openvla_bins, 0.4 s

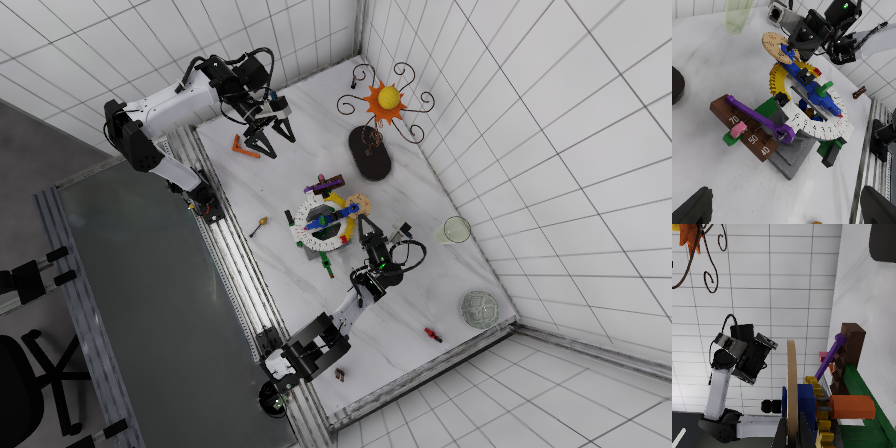R 77 -16 809, -38 -91 15, 1 16 99, 5. L -150 -217 781, 64 70 30, -45 67 -60, 90. Camera 976, 0 -17 -98

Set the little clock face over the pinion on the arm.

125 129 130 123 117 118 0 128 128 128 128 128 128 232
